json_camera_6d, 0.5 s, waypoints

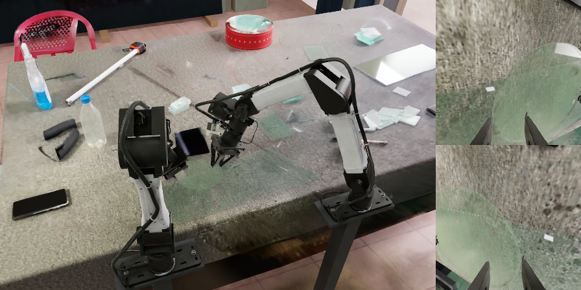R -1 59 1236, -40 78 47, 78 2 62, 30. L -115 96 1191, 34 54 77, 83 -56 4, 31. Camera 891, 0 -76 -65
{"right": {"position": [-0.001, 0.059, 1.236], "rotation": [-0.475, -0.620, 0.625, 0.784, 0.024, 0.620], "gripper": 0.030}, "left": {"position": [-0.115, 0.096, 1.191], "rotation": [-0.451, -0.623, 0.639, 0.826, -0.562, 0.035], "gripper": 0.031}}

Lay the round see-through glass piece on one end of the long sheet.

{"right": {"position": [-0.051, 0.084, 1.161], "rotation": [-0.485, -0.635, 0.602, 0.730, 0.084, 0.678], "gripper": 0.030}, "left": {"position": [-0.126, 0.117, 1.139], "rotation": [-0.416, -0.644, 0.642, 0.799, -0.595, -0.080], "gripper": 0.030}}
